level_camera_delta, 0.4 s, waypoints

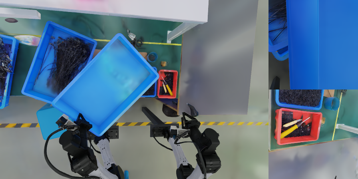R 386 765 -226, -16 79 59, -11 -61 79, 38. L -155 798 -209, -16 80 57, 71 -31 64, 9. Camera 1099, 15 98 -10, 99 -15 0

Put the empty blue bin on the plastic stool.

R500500500500500500501 L370532423498474482491
